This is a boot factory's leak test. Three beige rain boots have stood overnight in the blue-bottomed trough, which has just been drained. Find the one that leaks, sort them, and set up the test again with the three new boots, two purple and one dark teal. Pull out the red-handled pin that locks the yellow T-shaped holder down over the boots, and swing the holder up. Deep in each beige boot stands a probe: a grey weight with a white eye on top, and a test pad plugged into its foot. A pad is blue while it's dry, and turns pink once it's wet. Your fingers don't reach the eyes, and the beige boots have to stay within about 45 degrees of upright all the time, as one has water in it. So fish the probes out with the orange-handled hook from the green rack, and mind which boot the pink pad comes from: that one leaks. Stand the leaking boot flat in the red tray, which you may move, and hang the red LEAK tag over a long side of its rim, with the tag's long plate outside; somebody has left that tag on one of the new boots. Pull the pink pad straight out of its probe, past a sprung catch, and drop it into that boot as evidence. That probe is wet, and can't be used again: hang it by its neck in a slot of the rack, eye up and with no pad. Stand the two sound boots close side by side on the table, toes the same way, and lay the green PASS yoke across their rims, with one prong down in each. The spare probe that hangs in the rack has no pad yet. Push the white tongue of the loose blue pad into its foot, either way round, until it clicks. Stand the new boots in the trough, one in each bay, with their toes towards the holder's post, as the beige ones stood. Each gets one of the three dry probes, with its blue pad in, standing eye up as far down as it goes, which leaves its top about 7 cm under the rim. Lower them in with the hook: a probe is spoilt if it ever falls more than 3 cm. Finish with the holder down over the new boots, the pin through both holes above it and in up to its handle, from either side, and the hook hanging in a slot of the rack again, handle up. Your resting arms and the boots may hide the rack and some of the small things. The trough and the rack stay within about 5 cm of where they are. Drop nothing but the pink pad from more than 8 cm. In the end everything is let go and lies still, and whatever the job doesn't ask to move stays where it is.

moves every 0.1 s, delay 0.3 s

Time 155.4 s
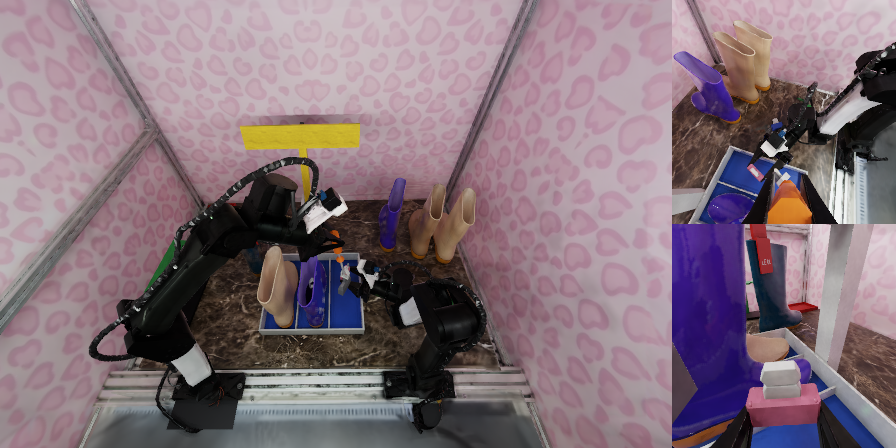C550 R500685352410500544544507589048 L500619334584551520530487405020

R486451487492490499490 L485518430495512507490
R487455489492493497490 L482522436497508509490
R487458490495498493490 L470525453500500511490
R487459492498501489490 L461525470503492512490
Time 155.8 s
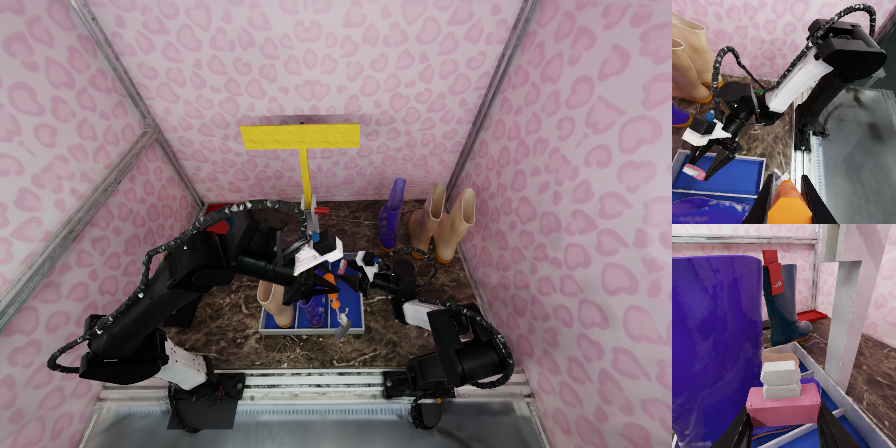C550 R497670351407499538537510592048 L498620306586552498509482402020

R482462492500503483490 L445525496505482513490
R478466492500503477490 L434525513507476514490
R468483487494499473490 L426523530506470514490
R462499482489495470490 L422521538506467514490
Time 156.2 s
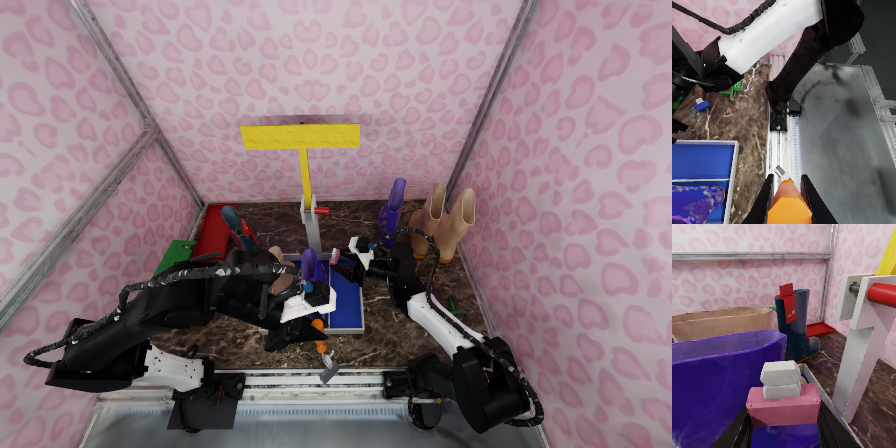C550 R492651348406501533533506594048 L491627288580559493505481402020

R456517482487492470490 L424520543504466513490
R453526481487490472490 L425519546502466512490
R454527480489489475490 L429518547501467511490
R454521479492488478490 L431516545500468510490
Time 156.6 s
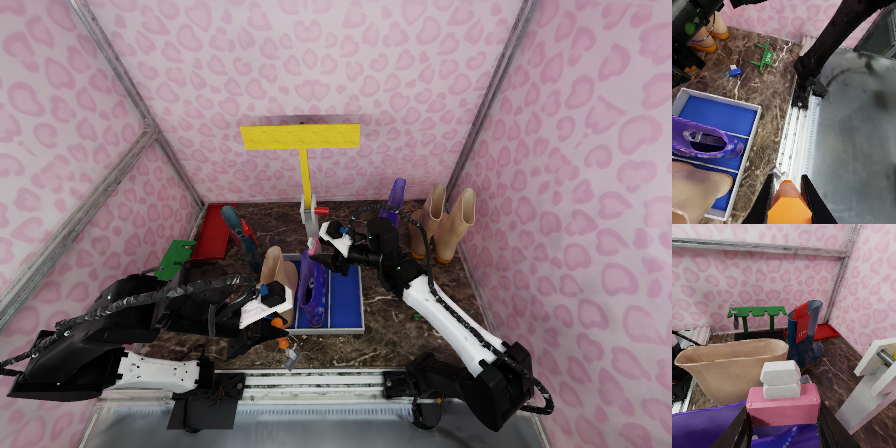C550 R476636344406518528528498596048 L470630294575565515530487405020

R457510482496489484490 L437514541499471509490
R459502485498490489490 L443513536499475508490
R478500490499494493490 L447512533499476506490
R493499494500497496490 L449510533499477505490
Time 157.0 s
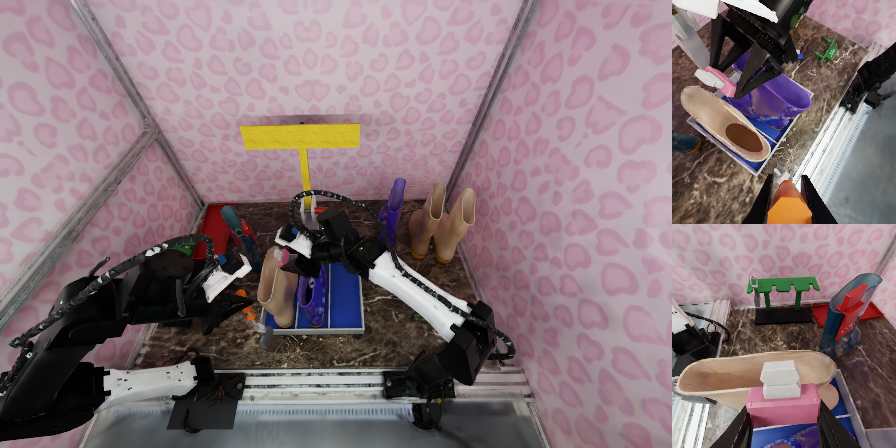C550 R455643339410542512515504599048 L447631310560567543565490425020

R504500496500499497490 L445510538499472505490
R505498497 L440508543500467504490
R504496498 L438508545500463504490
R504495498 L437506548502459503490
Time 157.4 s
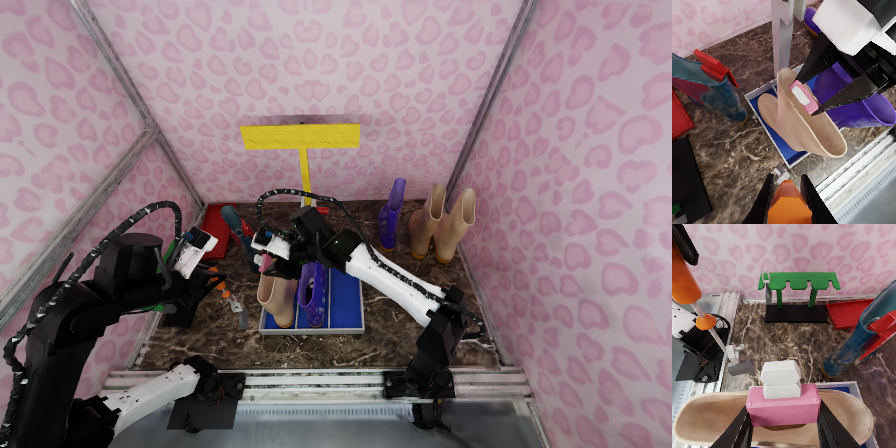C550 R446644337412548506509505599048 L427632324539567563588492454020

R503494498 L440505545503457503490
R502495499 L441504542505454503490
R502496499 L444504538506452503490
R501497499 L443505537506451503490
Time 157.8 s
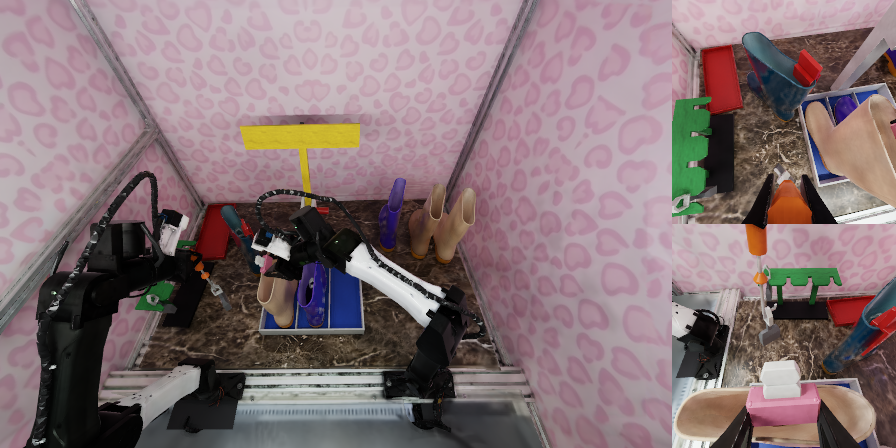C550 R446645336413549506509505599048 L410633335513568572599494487020

R501497498 L444504534506451504490
R500496498 L445504532506451504490
R501496499 L453504529504459504490
R501496499 L460501526503465504490
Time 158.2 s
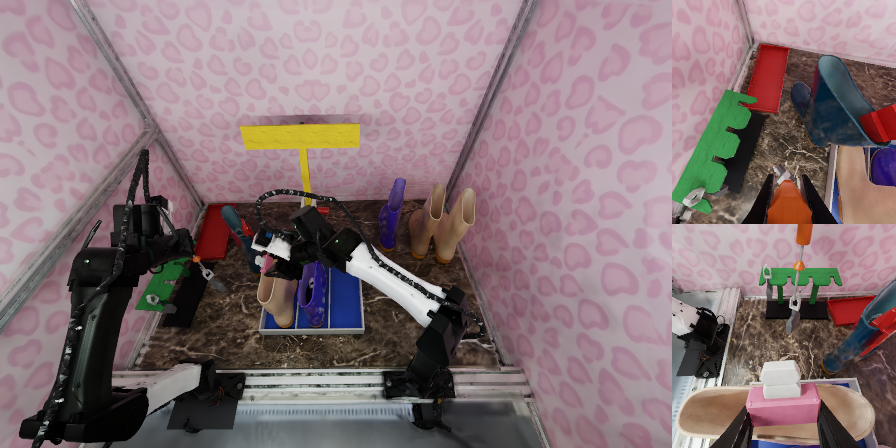C550 R447645336413550505508504600048 L394637350478567571594495533020

R501496499 L471495513504476504490
R500497499 L479492502503484504490
R500498499 L484492493502490504490
L486493492501493504490
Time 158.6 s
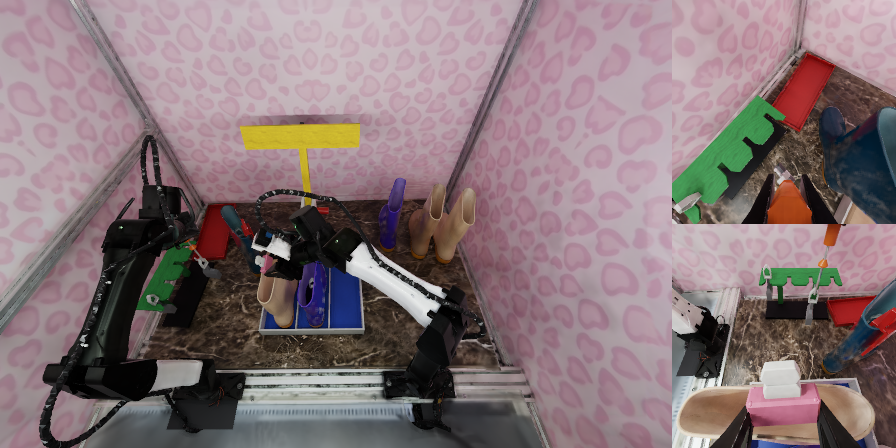C550 R447644336413550505508504600048 L384641361455566560577495564020

L488495492500494504490
L489495492499495504490
L491496493499496504490
L493497493499497503490
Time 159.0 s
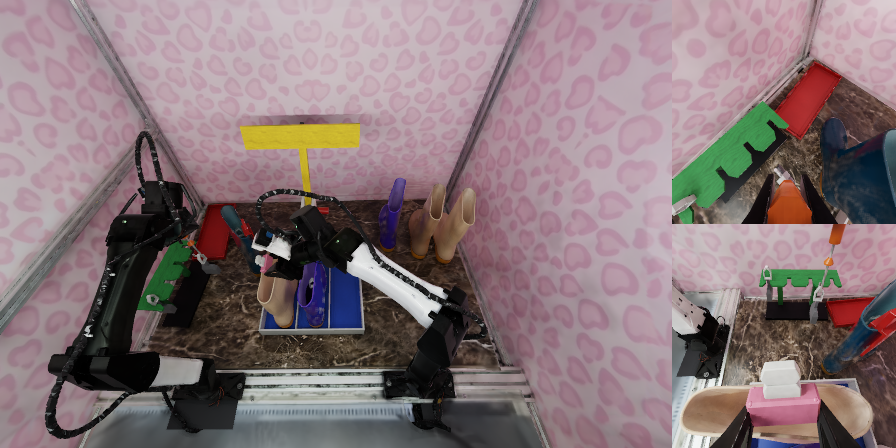C550 R447644336413549505508504600048 L382640362451565558572493569020

L496499495499498502490
L498500496
L500500497
L501500498
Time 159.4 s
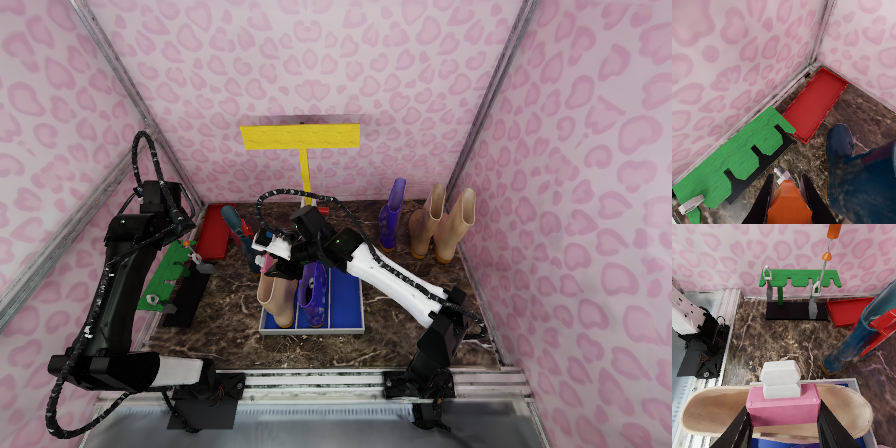C550 R447644336413549505508504600048 L379639361446563556570496571020

hold
hold
hold
hold
